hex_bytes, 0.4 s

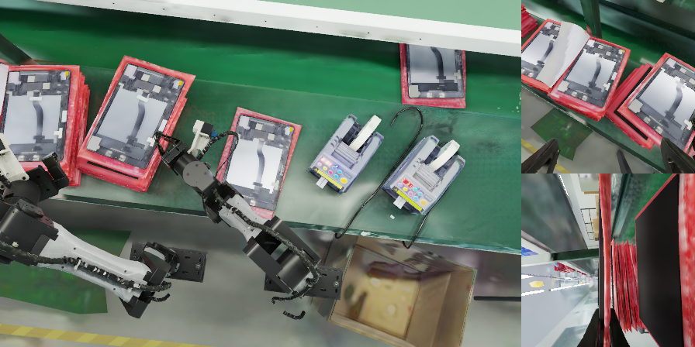R -251 1036 265, -71 11 70, 4 99 -12, 9. L -451 835 155, -27 71 65, 92 0 39, 93. Camera 1219, 0 99 17, 100 0 0

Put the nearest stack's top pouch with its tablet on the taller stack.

6CB6299EB8D3712880FFF800800800800800800000
